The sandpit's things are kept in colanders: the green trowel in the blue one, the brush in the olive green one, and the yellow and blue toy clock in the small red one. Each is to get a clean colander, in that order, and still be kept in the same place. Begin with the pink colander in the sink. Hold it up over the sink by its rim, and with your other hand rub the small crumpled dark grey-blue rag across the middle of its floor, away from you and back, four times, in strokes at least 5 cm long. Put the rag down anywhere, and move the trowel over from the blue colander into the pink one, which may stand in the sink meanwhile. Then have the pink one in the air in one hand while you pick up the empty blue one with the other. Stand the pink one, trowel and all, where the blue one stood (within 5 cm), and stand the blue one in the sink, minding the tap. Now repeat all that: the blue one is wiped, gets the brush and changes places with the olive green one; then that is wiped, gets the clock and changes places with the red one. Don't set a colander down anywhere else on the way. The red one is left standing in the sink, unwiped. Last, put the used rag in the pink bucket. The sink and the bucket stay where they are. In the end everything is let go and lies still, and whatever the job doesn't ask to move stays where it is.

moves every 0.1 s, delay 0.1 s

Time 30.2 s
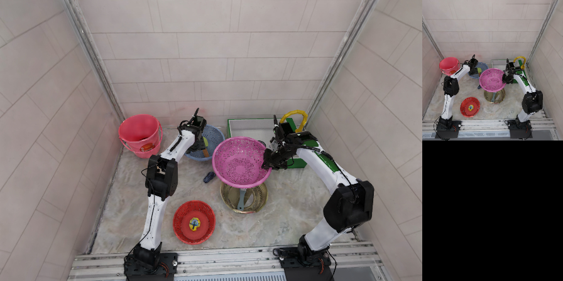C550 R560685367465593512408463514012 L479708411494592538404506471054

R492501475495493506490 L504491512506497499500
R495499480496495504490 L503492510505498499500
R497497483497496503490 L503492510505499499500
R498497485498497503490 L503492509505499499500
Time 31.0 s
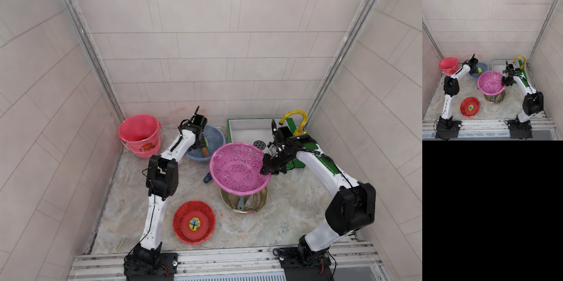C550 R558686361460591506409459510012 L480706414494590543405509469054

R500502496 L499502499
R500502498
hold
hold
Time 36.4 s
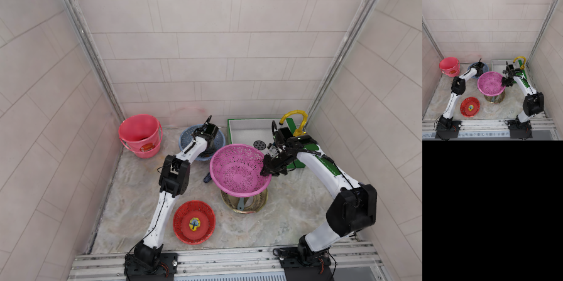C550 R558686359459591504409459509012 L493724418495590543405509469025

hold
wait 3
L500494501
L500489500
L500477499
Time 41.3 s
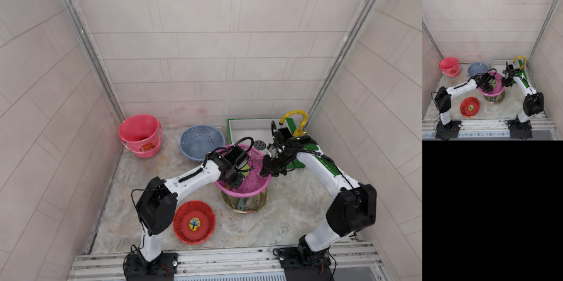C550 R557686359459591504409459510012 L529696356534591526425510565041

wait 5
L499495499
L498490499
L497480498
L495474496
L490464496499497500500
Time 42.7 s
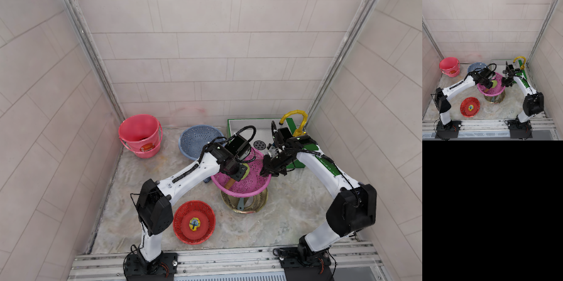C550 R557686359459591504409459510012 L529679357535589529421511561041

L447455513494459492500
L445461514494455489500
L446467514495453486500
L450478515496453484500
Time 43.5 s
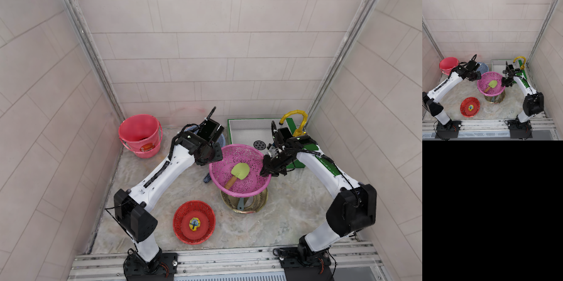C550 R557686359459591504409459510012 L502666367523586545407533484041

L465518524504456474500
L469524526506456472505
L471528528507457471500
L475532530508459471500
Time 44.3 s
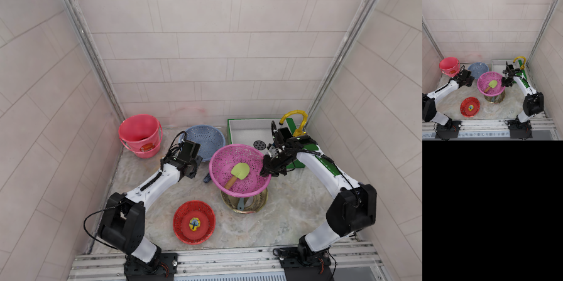C550 R557686359459591504409459510012 L483692377515578561464561429046

L497525532507485487500
L498520525505490491500
L498515520504493494500
L497508512503495496500
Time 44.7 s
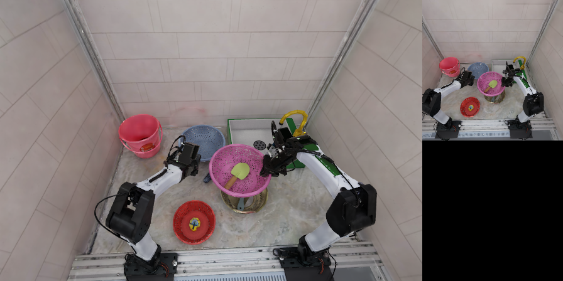C550 R557686359459591504409459510012 L483700386515573566481568429046

L496505507502497498500
L495502503502497498500
L495502502
L494503501
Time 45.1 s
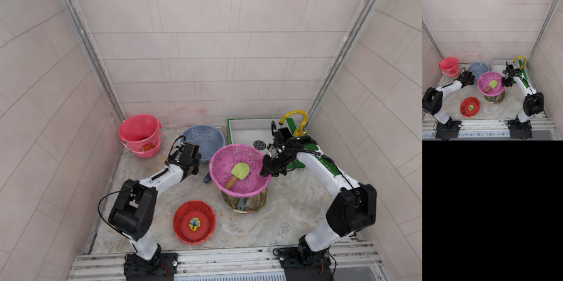C550 R558686359459591504409459510012 L483701388515572568484570430046

L494504500
L494505498
L496504498
L498502499
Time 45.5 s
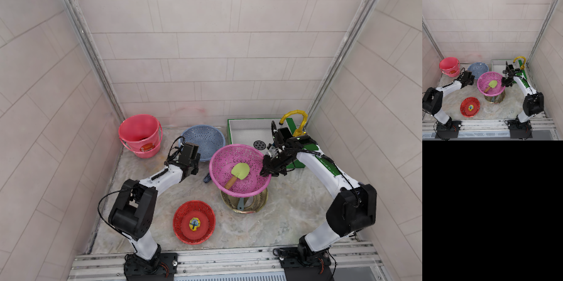C550 R558686359459591504409459510012 L482701389514571569486570430046

hold
hold
hold
hold
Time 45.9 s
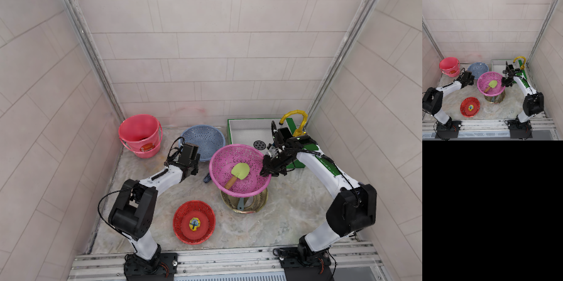C550 R558686359459591504409459510012 L482702389514571569486570430046

L500502501
L501505504
L503511509499501501500
L504518513
L505521517
L507515521
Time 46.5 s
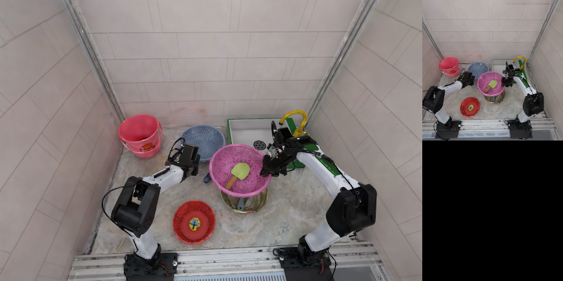C550 R558686359459591504409459510012 L481707390513573567486569429046

L509505522503502499500
L509504519503502499500
L506505511
L505504507
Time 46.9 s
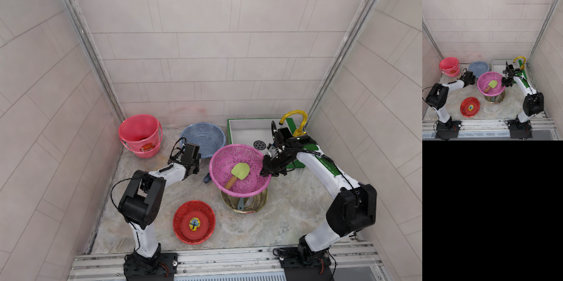C550 R558686359459591504409459510012 L482709395513571569487570430046

L504504503
L503504503499503501500
L503504502499503501500
L503504502499503501500
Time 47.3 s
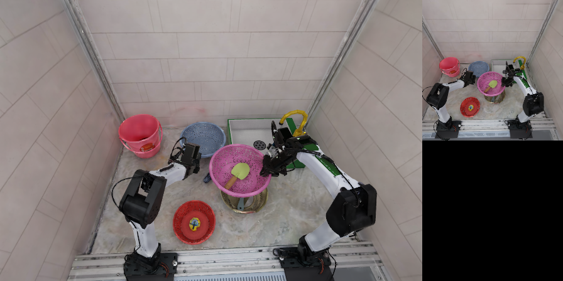C550 R558686359459591504409459510012 L483710396513570570488571431046

L504504501498503501500
L503503500498502501480
L502503499498502501480
L501504497497501501463
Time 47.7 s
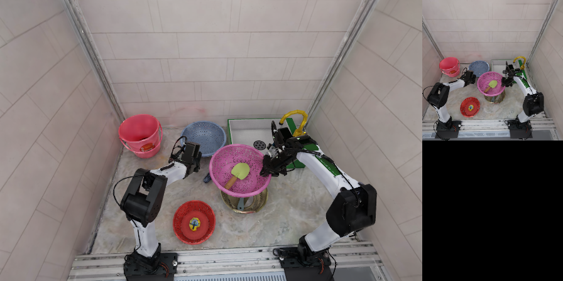C550 R558686359459591504409459510012 L483709398514570570486572432032

L500506496497501501473
L500506496497500501491
L500502498
L500497500
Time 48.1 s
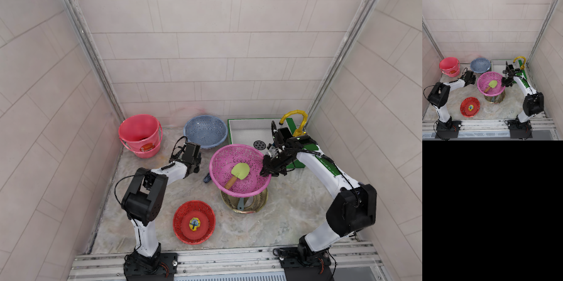C550 R558686359459591504409459510012 L483711397514572568485569430000

L501495501
L501495501
L501495501
L501495501
L501495501
L501495501
L500495501
L500495501
L500496501
L500496501
L500496501
L500496501
L500496501
L499496501
L499497501
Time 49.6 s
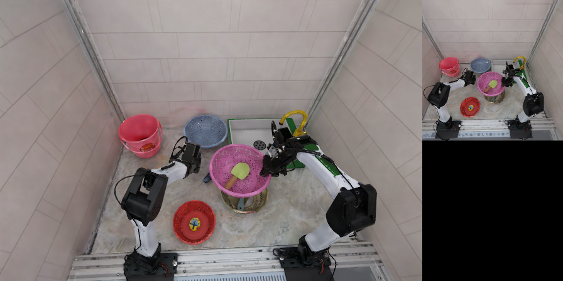C550 R558686359459591504409459510012 L483711396514572568485569429000

hold
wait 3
L501496504
L502492507
L504485514499501500514
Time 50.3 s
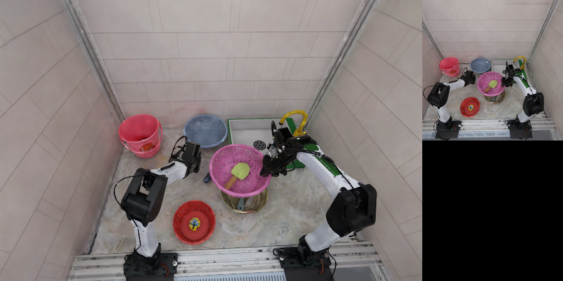C550 R558686359459591504409459510012 L483709397514571569486570430000

L504483517497501501514
L504489522494501502538
L504502525491501503528
L503527525488501504520
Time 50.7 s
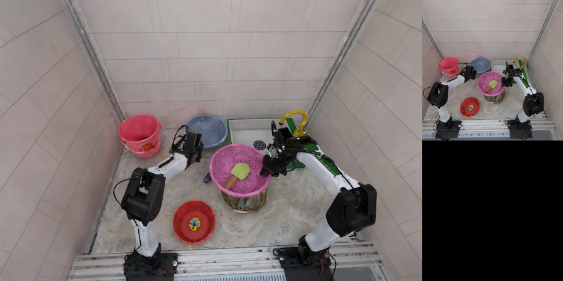C550 R558686359459591504409459510012 L486695406515566573488575435033

L503545522486502504506
L502555517487502504500
L503554515489503503500
L502546511492503503500
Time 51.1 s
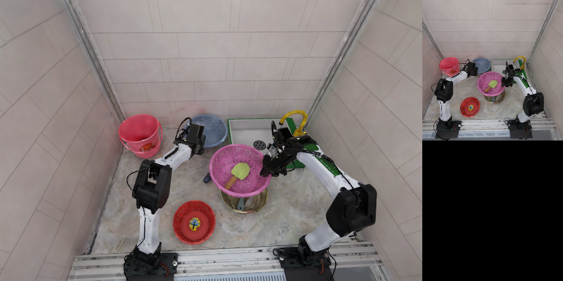C550 R558686359459591504409459510012 L488700416514570570487571431046

L502539510494503502500
L501530505495503502500
L501524503496503501500
L500521501496503501500
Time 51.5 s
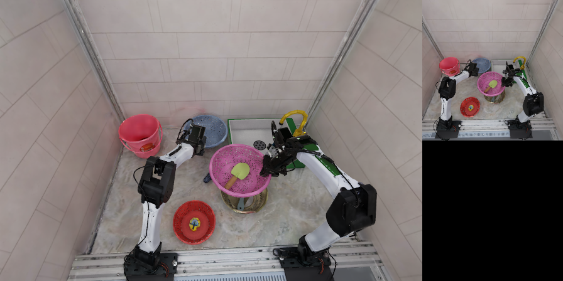C550 R558686359459591504409459510012 L488706419513573568486569429046

L500520500496503501500
L500520500496502501500
L499521500496502501500
L499519499497502501500
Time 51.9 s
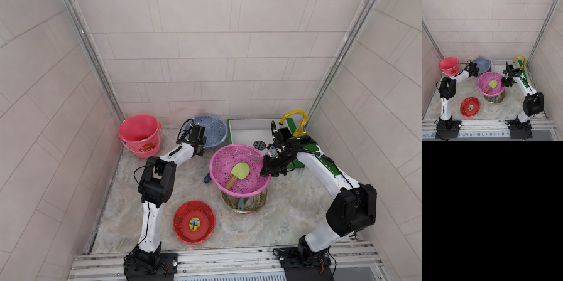C550 R558686359459591504409459510012 L489707419514573567486568428046

L499513499498502501500
L500505499
L501502499
L500502499
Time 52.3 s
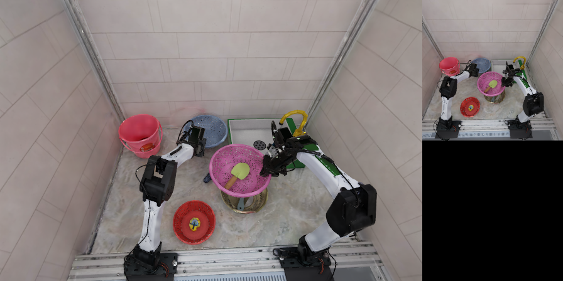C550 R558686359459591504409459510012 L488711419514574565484567427046

L500502499
L500503498
L500503498
L499503498
L499503498
L500502498
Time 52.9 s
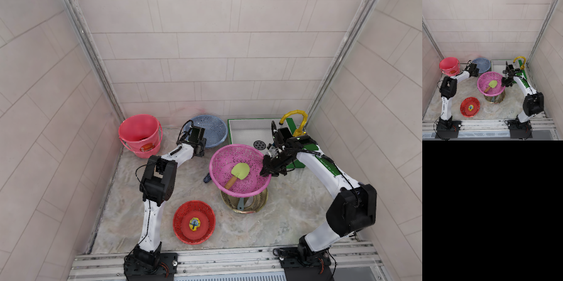C550 R558686359459591504409459510012 L488711419514574565484567428046

hold
hold
hold
L500499501500500500486
L500499501500499500486
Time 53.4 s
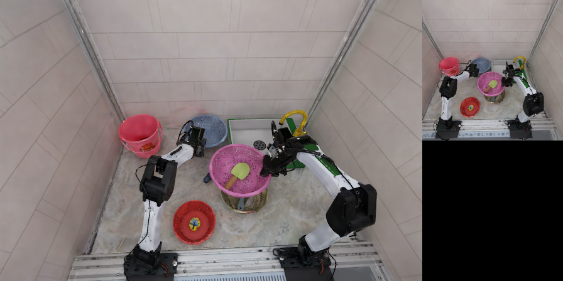C550 R558686359459591504409459510012 L488711419514574565484567427043

L501499501500500500481
L501499501500500500489
L500499501500499500494
hold
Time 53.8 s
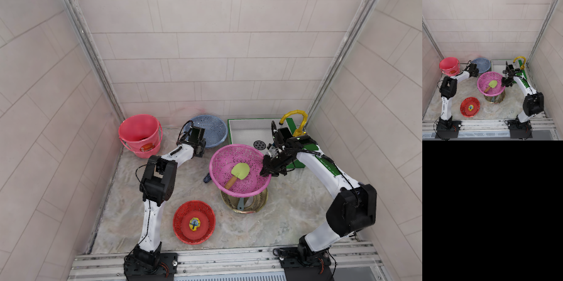C550 R558686359459591504409459510012 L488711419514574565484567427022

hold
hold
L500499501500500500493
L500498501500499500493
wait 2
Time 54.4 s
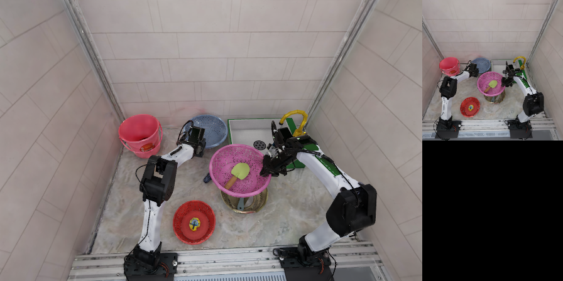C550 R558686359459591504409459510012 L488711419514574565484567427016

hold
hold
L500500500499500500494
L500500501500500500494
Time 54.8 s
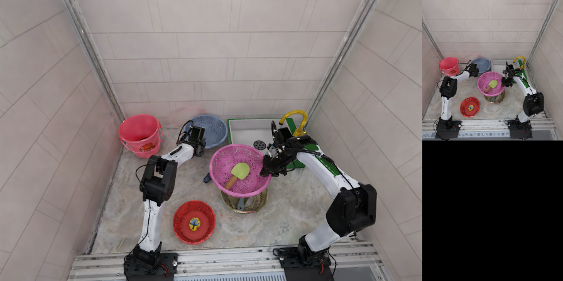C550 R558686359459591504409459510012 L488711419514574565484567427014

hold
hold
hold
hold
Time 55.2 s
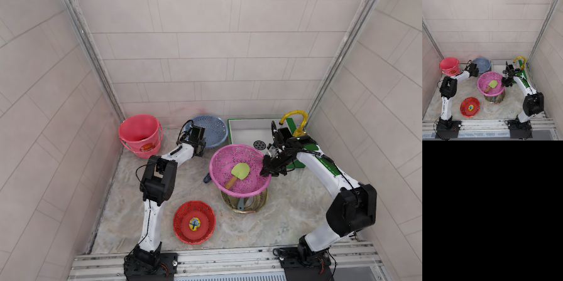C550 R558686359459591504409459510012 L488711419514575565485567427012

L500501500500500500489
L500501499500500500489
L500501500500500500490
hold
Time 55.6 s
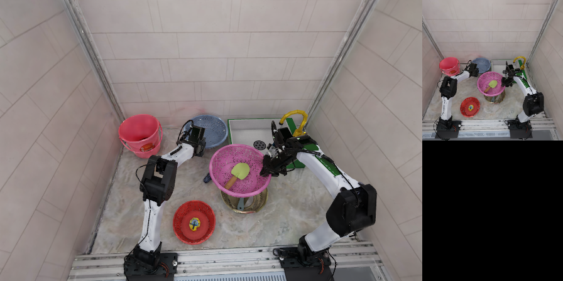C550 R558686359459591504409459510012 L488711419514575565485567427011

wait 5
L500496500
L500491499
L499480498
L499470497
L496456491500499500490
L493444484501498500490
L486429475502495499490
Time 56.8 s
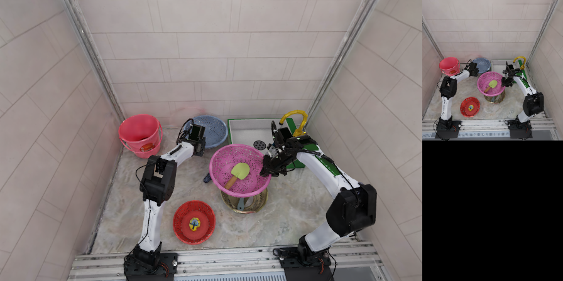C550 R558686359459591504409459510012 L488710418513577562484564425011

L481416469504492498490
L477411466506488498490
L473416462506485498490
R496499503 L469426463503483499490
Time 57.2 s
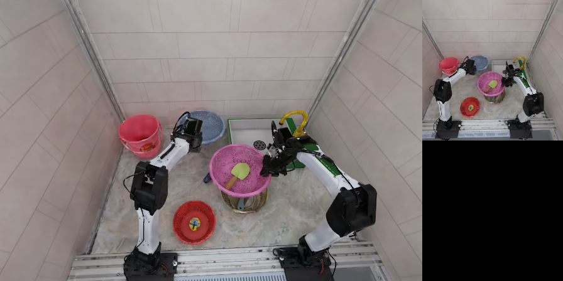C550 R558686359459591504409459510012 L483690411509576565490565425011

R492499505 L467434464501481499490
R484498511501501500490 L467437473501481500490
R477497517 L468433482503481499490
R466496526502504500490 L471434490504483499490
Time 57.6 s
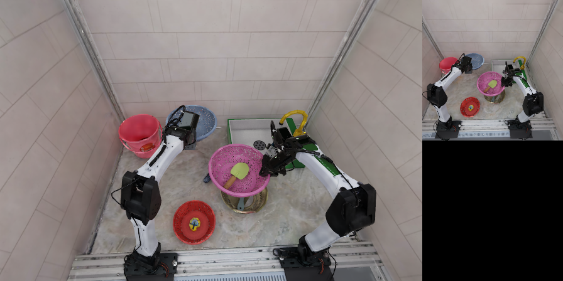C550 R556685359459591504409459510012 L476674403498577564502564423011

R461496531502506500490 L473440494504484499490
R455498538502510499490 L476457496502487500490
R451500542503513499490 L478477498499490501490
R451505548503517499490 L484493496497493501490
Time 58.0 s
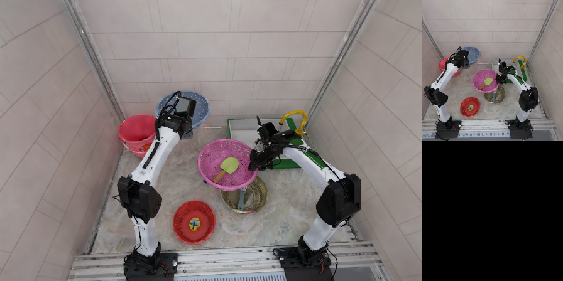C550 R543684367459591506410459512012 L471656403491572568512569429011

R452509551503521499490 L489496495497495501490
R456513555503525499490 L492492495500497500490
R458516557504528498490 L493487496502497500490
R461517558504529499490 L493486497503498500490
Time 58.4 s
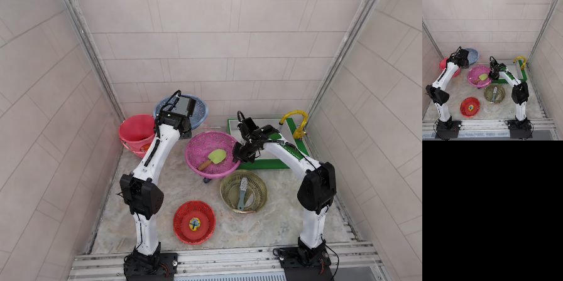C550 R527688379462592513412460526012 L469658403488576564514565425011

R464518558505530500490 L494486498503498500490
R468518556506528501490 L495486498504498500490
R471519553506527500490 L495487499503498499490
R475522547506524500490 L497490498
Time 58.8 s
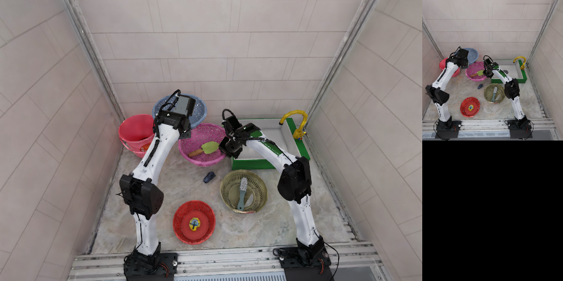C550 R515695394467591523421460547012 L468657403487575564514566426011

R478525540506521499490 L498491498
R486530528504516498490 L499494498
R491532522504512498490 L500495498
R495529516504508499490 L500496498
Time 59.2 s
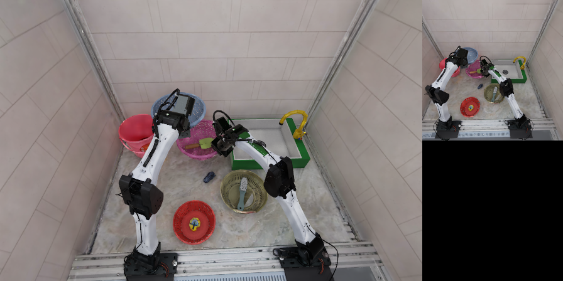C550 R508703403472591530430459559012 L467656403486575565515566427011

R496526515505506499490 L500497498
R496524513505504499490
R496520512506503499490
R496514511506503499534 L501502500
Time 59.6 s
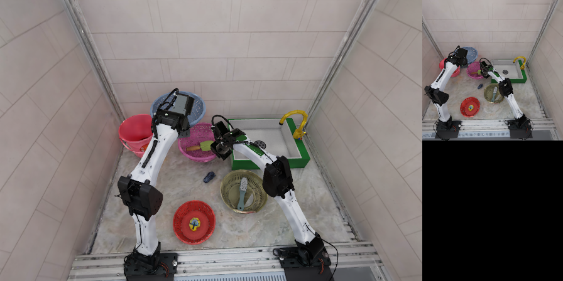C550 R508710405473591531432460562012 L467654402487574566516567428011

R497509510505503499534 L501503500
R497502510505502499525 L501503500
R499504507504502498500 L501503500
R500505505503502497500 L501503500
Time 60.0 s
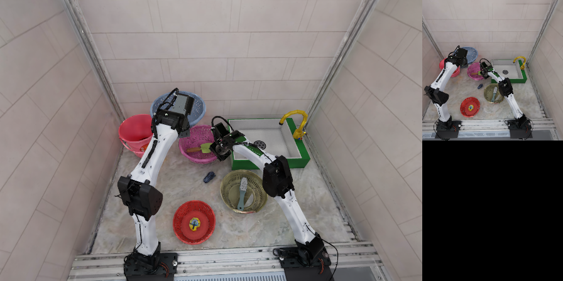C550 R507712406472590533433457561044 L467654402487574566516567428011

R500505504503502497500 L501503500
R501506503502502497500 L501503500
R501506502 L501503500
R502507501 L501503500
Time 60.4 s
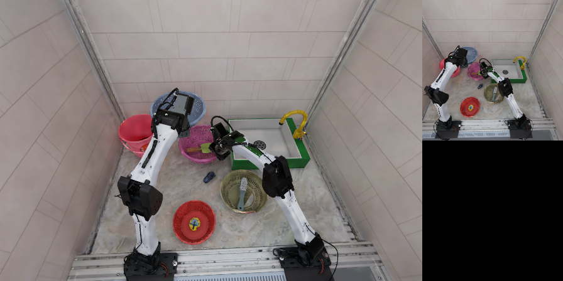C550 R507712407473589536434456560044 L467654402487574566516567428011

R502507500 L501503500
R501507500 L501502500
R501506499
R501506499
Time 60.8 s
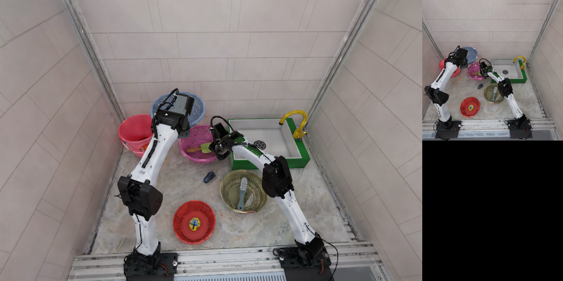C550 R507712408474589537434456561044 L467655402487574566516567427011

R501504498
R500502498
hold
hold
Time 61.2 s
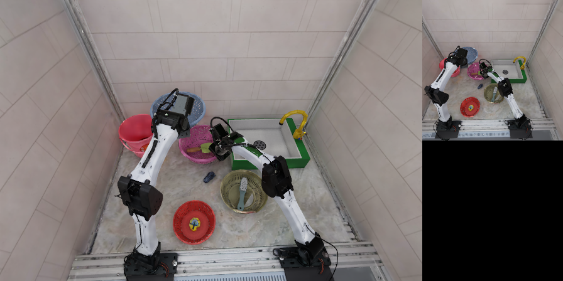C550 R507713407475590537434457561044 L467655402487574566516567427011

hold
R501495498
R502490496
R505480492
R507469489
R511453484
R512433482
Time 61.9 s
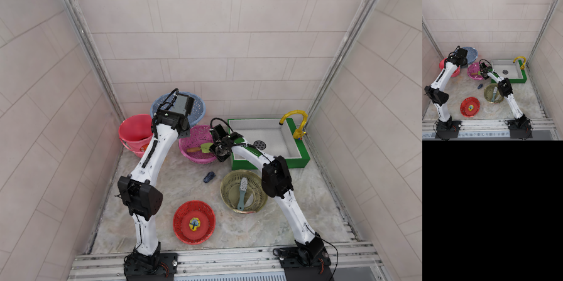C550 R508714406477591534433460562044 L467655402487574566516567427011

R519425481503500503500 L505501499500502500490
R524427480503500503500 L509501498
R539442479501501502500 L518503496501505500490
R551457478 L525504494501507500490
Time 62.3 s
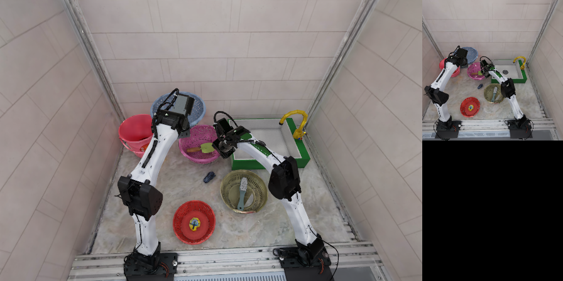C550 R512698401476590536433458561044 L468655402487574566515567427011

R568470479498502501500 L537504495502511500490
R577473481499503502500 L544498498504514500490
R578474483502503504500 L552497502506518500490
R575474484504503505500 L559501505505520500490
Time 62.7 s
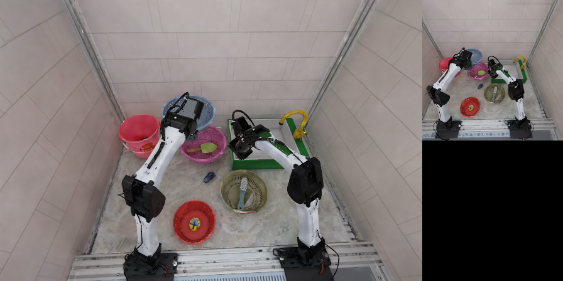C550 R535694394480593531436464568044 L479658400494575566508566425011

R572476486505503506500 L564509507505522500490
R570479487505503505500 L567517510504523501490
R563482488505503505500 L569523514504523501490
R556483489504503504500 L569525515504522501490
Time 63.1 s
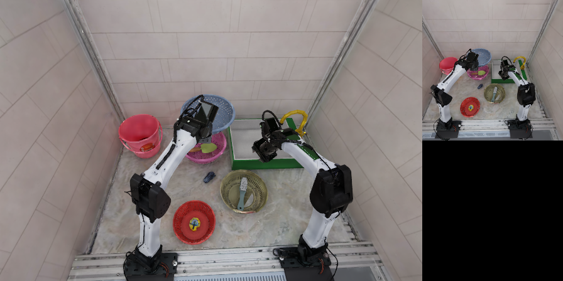C550 R561692389482593532443463574044 L498660400508573568493568427011

R544484490505502504500 L568526516505521502490
R537484491505502504500 L568524515507521502490
R527485492504501504500 L564526516508520505490
R520484495505500503500 L562529516509520508490
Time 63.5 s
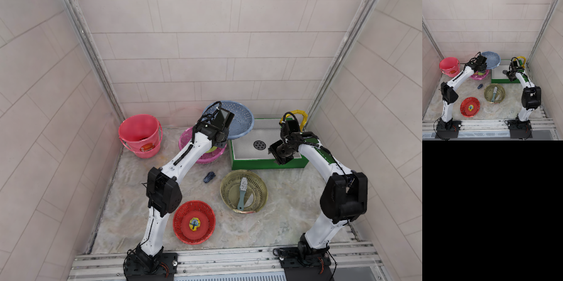C550 R578692387483593533450463578044 L517671402519573565476568431011

R510484497505498503500 L557533518510519511490
R503485496504498502500 L553537517509519514490
R499484498505498502500 L547537516508519511490
R499484498505498502500 L542536514506519507490
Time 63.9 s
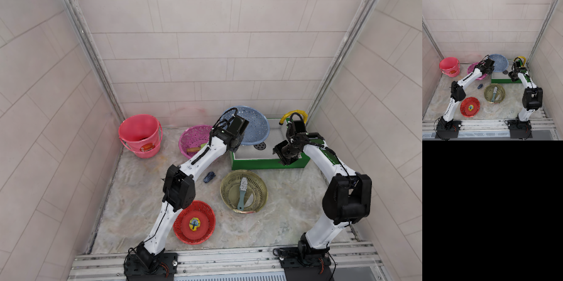C550 R582692386483593533451462579044 L535683406525573564457568440011

R499484498504498502500 L535534512503517500490
R499484498504498502500 L536530512501516493490
R500486499504498502500 L532527512500513489490
R500490499503499501500 L529525511499511487490
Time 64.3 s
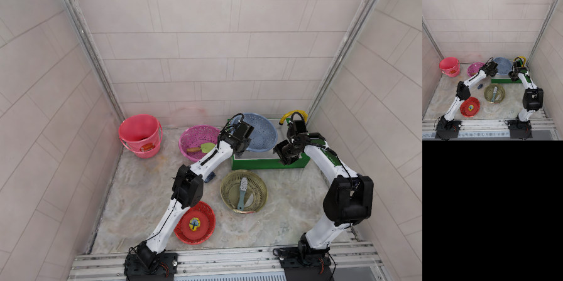C550 R582690386481592535450460577044 L544695407533574559447566447011

R501496499 L520524511501508489490
L512527510501505493490
L507528508501503496490
L506520508502502497490
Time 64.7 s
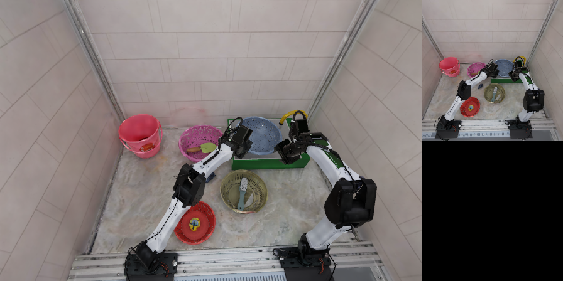C550 R582687386480591537450458576044 L549702408542572555449569448011

L506513508503502497490
L505511507503502498490
L503511506
L502510505
